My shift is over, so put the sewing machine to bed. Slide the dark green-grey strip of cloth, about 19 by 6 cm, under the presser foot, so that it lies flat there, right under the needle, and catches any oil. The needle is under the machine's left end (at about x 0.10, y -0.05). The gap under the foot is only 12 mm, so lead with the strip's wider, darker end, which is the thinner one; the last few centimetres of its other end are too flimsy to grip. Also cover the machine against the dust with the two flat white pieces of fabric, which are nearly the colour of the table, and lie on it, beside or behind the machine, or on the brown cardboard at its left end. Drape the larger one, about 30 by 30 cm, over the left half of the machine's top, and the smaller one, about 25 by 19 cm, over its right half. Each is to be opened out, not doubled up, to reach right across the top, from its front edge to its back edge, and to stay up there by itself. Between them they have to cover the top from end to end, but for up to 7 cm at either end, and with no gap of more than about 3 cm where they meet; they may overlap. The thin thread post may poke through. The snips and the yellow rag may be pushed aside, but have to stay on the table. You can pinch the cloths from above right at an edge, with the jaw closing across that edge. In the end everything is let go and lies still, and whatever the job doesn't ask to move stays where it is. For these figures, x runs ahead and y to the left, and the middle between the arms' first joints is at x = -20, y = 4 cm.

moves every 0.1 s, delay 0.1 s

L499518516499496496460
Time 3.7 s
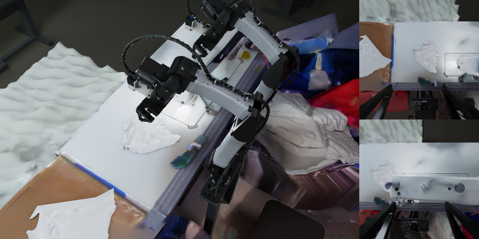C552 R521704489458587525551500586093 L475705413462589524552499586093

L498536532499493492460
L497551546499489488467
L493555548499485487488
L489553546498482489494
L490551545499481490500
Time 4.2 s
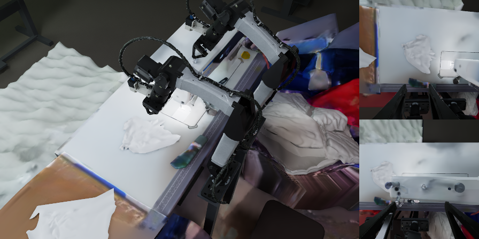C552 R521704489458587525551500586093 L476722428474595520547494588042

L491552546499481491500
L492553546499481490500
L492552541498483491500
L492551537498485492500
L493547530499489494500
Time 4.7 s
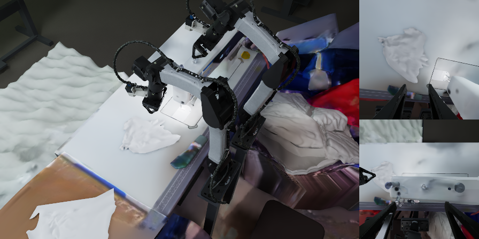C552 R521704489458587525551500586093 L474746448488598513529491595042

L494545527499493495500
L495545524499496495500
L497547523499498495500
L500533515499498496500
L502518508
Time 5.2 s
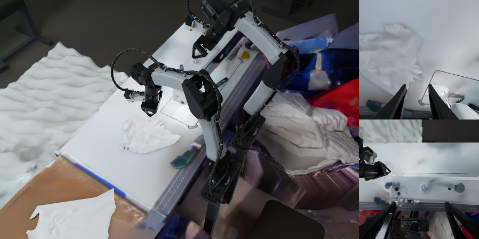C552 R521704489458587525551500586093 L471762457492599511524491597042

L503505503
L504502500
L505503499
L505503498
L505503498
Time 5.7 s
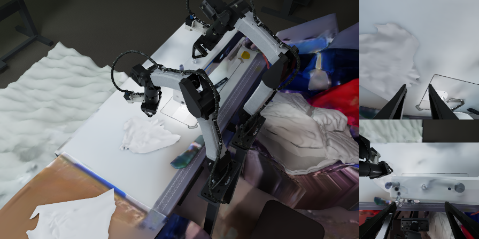C552 R521704489458587525551500586093 L470764459492599512523490597042

L504503498
L503502498
L503502498
L502502498
L502502498
L501502499
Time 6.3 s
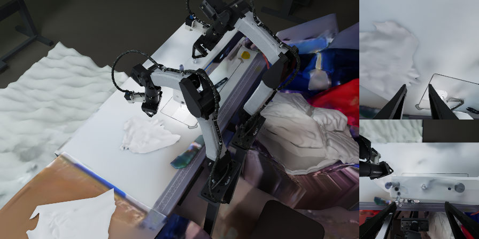C552 R521704489458587525551500586093 L471764459493599511522490597042

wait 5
L499502500
L499505499
L499507499
L498509499501499500500
L497510500
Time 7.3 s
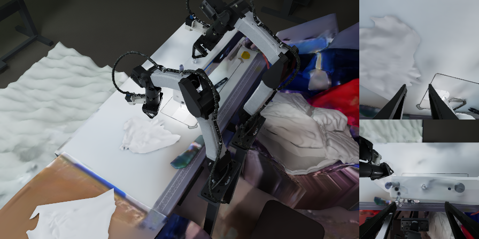C552 R521704489458587525551500586093 L472766457495599509522492597042

L495509501
L495509501501498501500
L494508501501498502500
L494508501501498502500
L494508500501497502500
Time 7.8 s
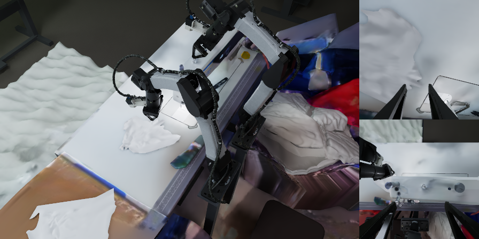C552 R521704489458587525551500586093 L472770458495599510522492597042

L493509500501497502500
L493508500501497502500
L493509500501498502500
L493509500501498502500
L494508499501498502500
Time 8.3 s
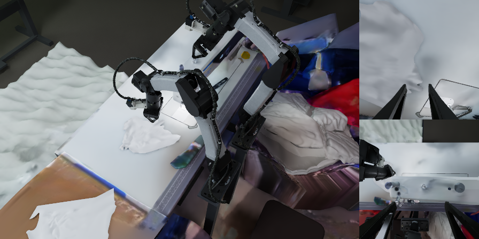C552 R521704489458587525551500586093 L472773458495599509520492598042

L494509499501498502500
L494508500501498502500
L493508500
L493509500
L493509500
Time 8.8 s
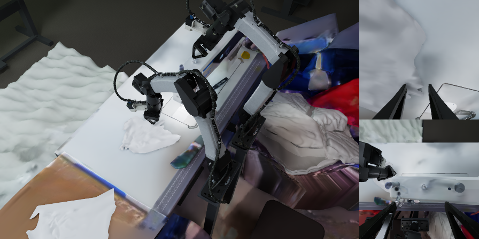C552 R521704489458587525551500586093 L473776457495599509519492598042

L494509500
L494510499
L494512500
L500500500500500500500
L500500500
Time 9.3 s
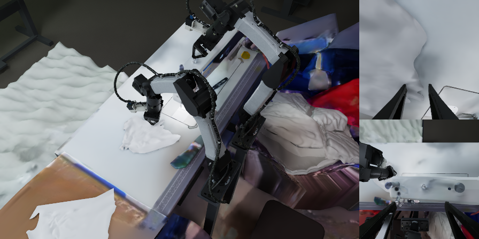C552 R521704489458587525551500586093 L472777458495599510519491598042

hold
L497500500
L497500499501499501460
L497500499500499501460
L497500500501500501480
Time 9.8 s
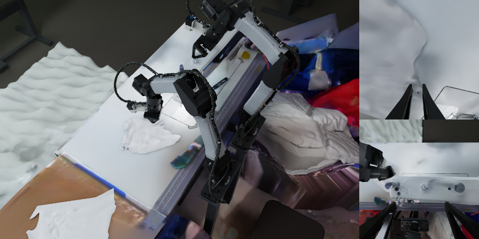C552 R521704489458587525551500586093 L472777458495599510519491598015

L498500499500500501492
L498500499500500501492
L499500500500500501492
hold
hold
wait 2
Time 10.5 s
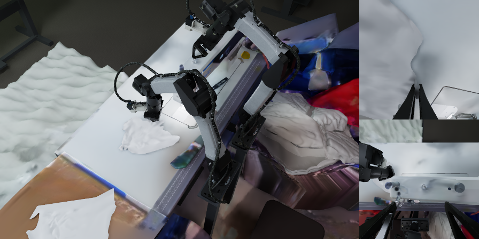C552 R521704489458587525551500586093 L472777458495599511519491598009

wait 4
L497494500
L496489500501499500492
L487489509501489501492
L478489516501480502492
L469491524501471501492
L467496525501466499492
L466498523502463498492
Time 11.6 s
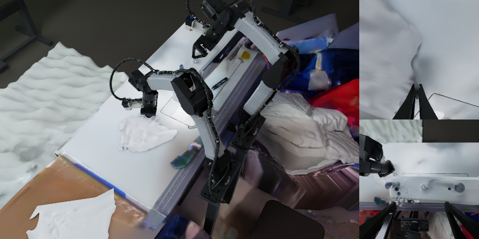C552 R521704489458587525551500586093 L465775463490599511502490599009

L466498520503462498492
L464497516503461498492
L461497512504461498492
L459498507505461499492
L460499503505461499492
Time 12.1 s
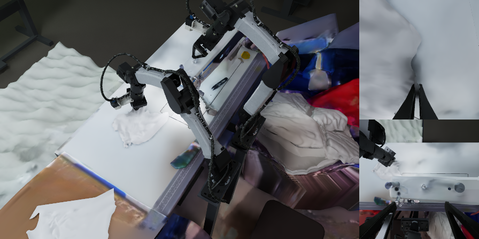C552 R521704489458587525551500586093 L448775474485598511456484588009

L461500500505462500492
L462500499505463501492
L466500496504467501492
L469500494504470502492
L480500493502479500492
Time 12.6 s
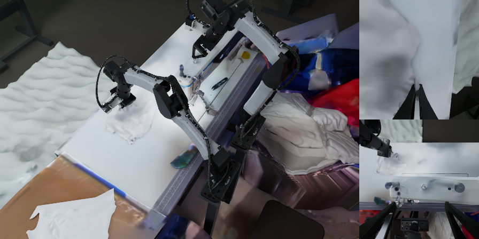C552 R521704489458587525551500586093 L432775476477597511425475561009

L491501493501487499492
L498501494500493498492
L501501495499496498492
L501501496499497498492
L501501497
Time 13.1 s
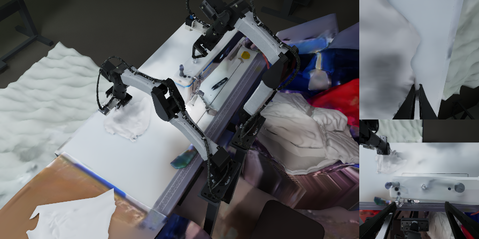C552 R521704489458587525551500586093 L430775475476597509419475553009

L500502497
L500502498
L500502498
hold
hold
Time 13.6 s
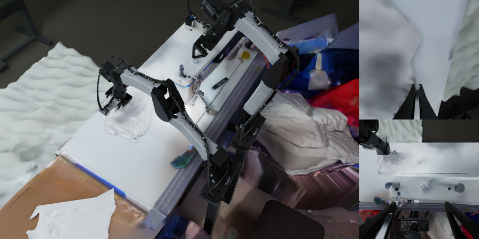C552 R521704489458587525551500586093 L430775474477597508418476552009

hold
hold
R482500500499503502460 L500501500500501500532
R463501499497506504460 L500501500500501500532
R447501499496508505461 L500501500500501500524
R440497502496511507482
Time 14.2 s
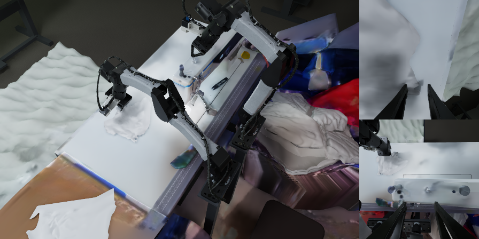C552 R513707487459588522552503586046 L429775474477597508418476551039

R441492504497514509491 L504484498
R442490504497515510500 L507467495
R443492503497515511500 L511461487500517503500
R442495502496515510500 L511455482501534507500
R445506499495516507500 L512455477502551510500
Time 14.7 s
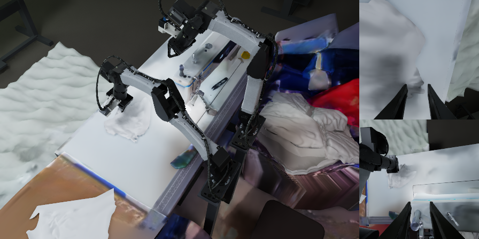C552 R492708487455587522560511579037 L433774470481598505420482558039

R448513497495517505500 L502451482506561515500
R458526493494517500500 L499456486508567517500
R466533491494518496500 L501463487507570517500
R472538490494518494500 L505468487506572517500
R475540489494518493500 L507469487506573517500
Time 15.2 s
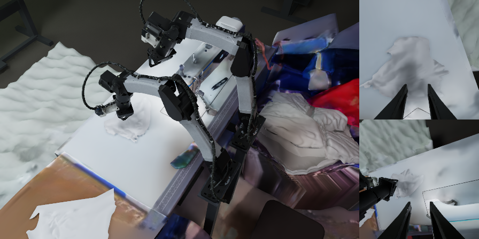C552 R474721483463591521574515566037 L440766454486597519483479596039

R479543491494518493500 L509471488507573520500
R481544492495518493500 L511473488509573523500
R485543497496516494500 L514479489512572526500
R487543500498514495500 L513482491515571529500
R492542504500512496500 L512485492518571531500
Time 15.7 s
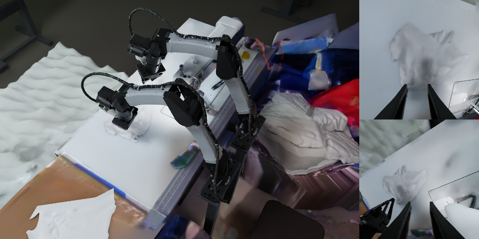C552 R468739479476595518585511552037 L446765443493594532553476581039

R496545507501511496500 L511486493520571532500
R498547509501510496500 L512486494521571533500
R497547511502509496500 L514487494521571533500
R498547513502509496500 L518488493521571532500
R498547515502509496500 L521491491521571530500
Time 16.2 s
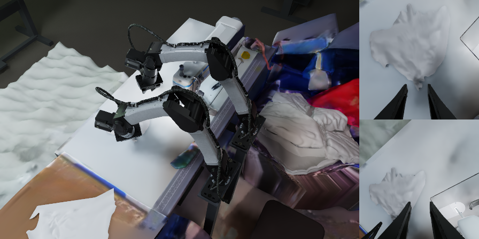C552 R466756480484597519590507542037 L451768433502586551598490514039

R500532512502507497500 L519494497517552521500
R500518510502505498500 L514493504513534514500
R502506508503504499500 L509489510511519509500
R502502507503503499500 L505486511509511505500
R504503506502503498500 L503487511508506503500
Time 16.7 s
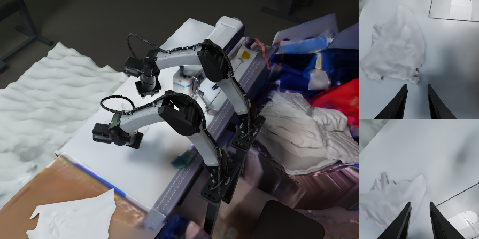C552 R465765482486597520592506538037 L455769429513582556593510465039

R505503505502502498500 L503487510507504501500
R505503504501502498500 L502488510507503501500
R504503503 L501489509506502501500
R503503502 L500491507504501501500
R503503500 L499493504
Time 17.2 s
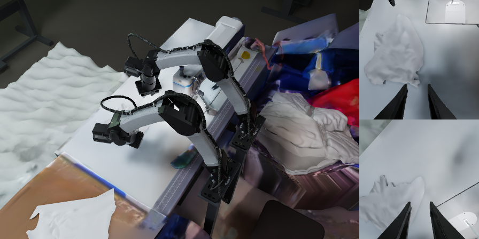C552 R466765483487597522593505536037 L456767431514579560592513462039

R502503499 L499495502
R502503499 L499497500
R502502499 L500498499
hold
hold
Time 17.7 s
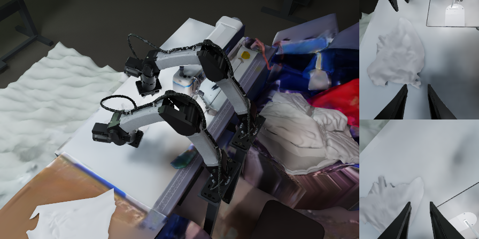C552 R466766484487597522593504536037 L456767432514578561592513462039

hold
hold
hold
hold
hold
hold
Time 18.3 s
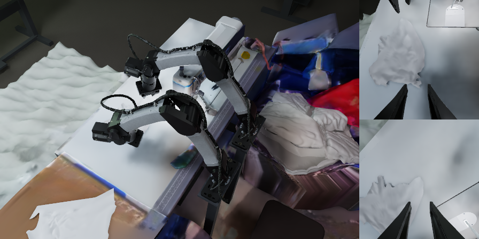C552 R466766484487597522593504536037 L455766432513578561591514462039

hold
R501513502 L501514506
R503526505 L501527512
R502531506 L501533515
R496528507 L500535515
R490520506501498504500 L497535511
R488516504501498504500 L497534507
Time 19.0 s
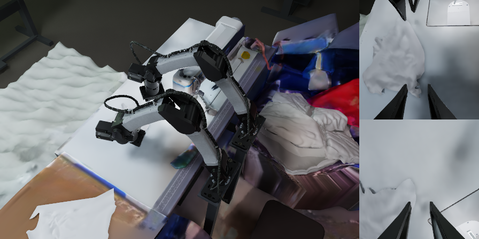C552 R470776485492597521594501534037 L457771435513578561591515461039

R489509503501498504500 L498527504
R491507502501498503500 L499521503
R494507501 L499516502
R495507501 L500516501
R496507500 L502516501499499497500
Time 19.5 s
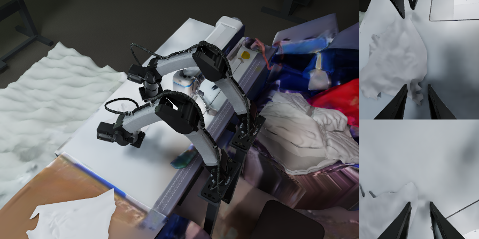C552 R468777485489597522594503534037 L456775437512578561591517462039

R496506500 L502516501498499497500
R497506500 L502514501498500497500
R497505500 L501509500
R499505500 L500504499
R500505499 L500504499
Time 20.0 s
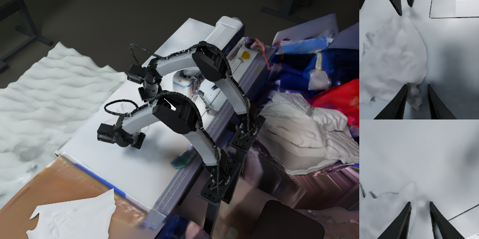C552 R467777486487597523593504536037 L456777437513578561591515462039

R500505499 L500504499
R501504499 L500504499
R501504499 L500504499
R501504498499500499464 L501504499499500500461
R502504499499500499464 L501504499499500500461
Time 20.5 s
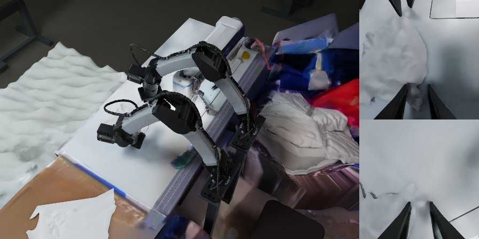C552 R466777486486596523593505536027 L456777437513578562591515462029

R506505498499500497484 L502504498498500499482
R510505497498500495491 L500504495498499500492
R510505497498500495491 L499504495498499500492
R510504497499500495491 L500503495498499500492
R510504497499500495491 L500503496
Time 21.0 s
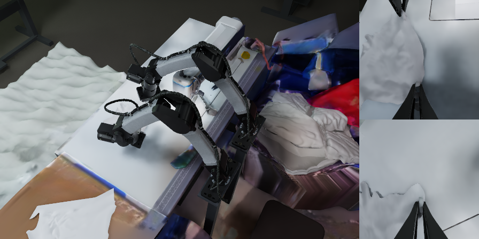C552 R464777486483596523593508536011 L456777438514577562591515462009

R510504497499500495491 L500503496
R510504497499500495491 L500503496
R510504497499500495491 L500503496
R510504497499500495491 L500503497
R510504497499500495491 L500503497
R510504497499500495491 L500503496
R510504497499500495491 L500503496
R510504497499500495491 L500503496
R510504497499500495491 L500503496
R510504497499500495491 L500503496
R503484500499502502491 L494483500500501502492
R496463503500504508491 L488463504502503505492
R494446504499506512491 L483445506503505507492
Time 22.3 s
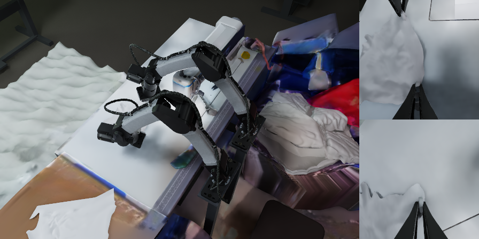C552 R464777486483596523593508535011 L456776438515578561591513461009

R493429505499507516491 L480432509505506509492
R492417508499508519492 L484427511505507510492
R490409512501509522492 L491425513505508509492
R492402521502510525492 L499422519506508510492
R497398528504512526492 L504419524508509512492
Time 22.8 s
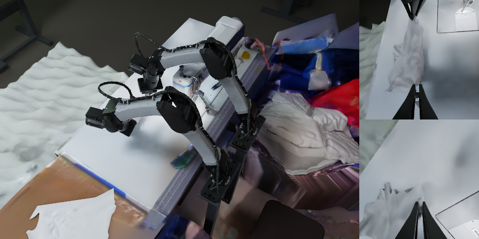C552 R465762488475594522594518527010 L447756443510578562586524455009

R505399536504513527492 L512419532509509513492
R510399540505513528492 L516415537510510515492
R517405546505512527492 L522417544512509515492
R521410550506511527492 L526422549512508515492
R526423554507509524492 L533437552512506511492
